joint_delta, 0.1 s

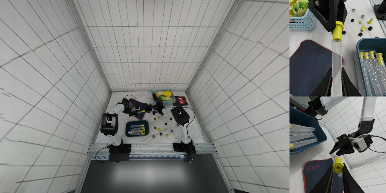R joints 35 126 70 45 -77 -67, 330 71 142, -29 96 -3, 51 19 84, 21. L joints -4 99 65 -46 48 76, 319 154 108, 5 -74 -67, -100 -8 1, 18. Camera -126 69 923, 64 0 -76, -1 -100 0

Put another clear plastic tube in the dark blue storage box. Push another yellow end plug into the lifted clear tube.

R507465530260525385484 L499500503501510498486
